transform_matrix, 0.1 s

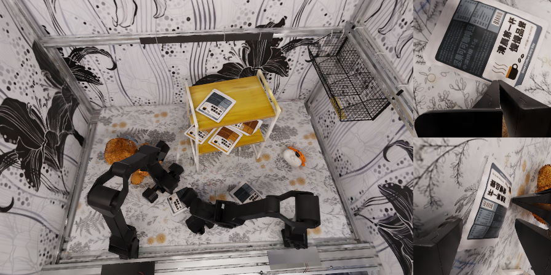R 148 76 32, 45 58 -69, 43 53 73, 57. L 209 159 16, -32 -28 -90, -74 67 5, 0. Camera -117 23 971, 52 -3 -85, -6 -100 0
right matrix: -0.785 0.429 0.446 0.148 0.619 0.535 0.575 0.076 0.009 0.728 -0.686 0.032; gripper: 0.057
left matrix: -0.594 -0.736 -0.325 0.209 -0.682 0.675 -0.281 0.159 0.426 0.054 -0.903 0.016; gripper: 0.000

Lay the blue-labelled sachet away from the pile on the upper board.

right matrix: -0.788 0.426 0.444 0.150 0.615 0.537 0.577 0.080 0.007 0.728 -0.686 0.032; gripper: 0.056
left matrix: -0.590 -0.737 -0.330 0.207 -0.684 0.673 -0.281 0.159 0.430 0.060 -0.901 0.014
